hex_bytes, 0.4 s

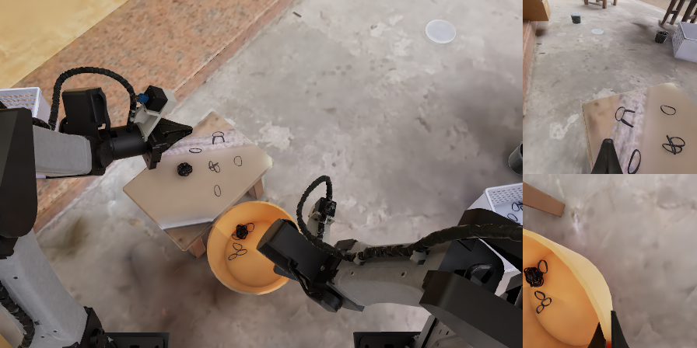R 65 757 180, -12 92 38, 93 24 -28, 3. L -146 669 399, 82 38 42, 48 -6 -88, 0. Camera 862, 0 91 42, 100 0 0

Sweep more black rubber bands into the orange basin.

87F83981E80C7FC7FFFFF8047FF7FD804804809FFF
